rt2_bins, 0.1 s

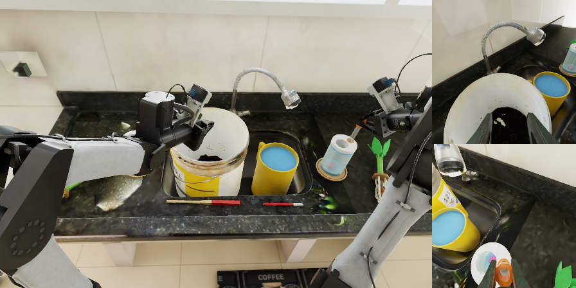R 454 -466 211, 69 38 -62, 48 -88 0, 18. L 413 -4 246, 73 -61 -31, -67 -74 -11, 40. Camera -120 6 702, 70 -6 -71, -4 -100 4

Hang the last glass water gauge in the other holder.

0 128 128 123 129 129 128 221 128 128 128 128 128 128 144
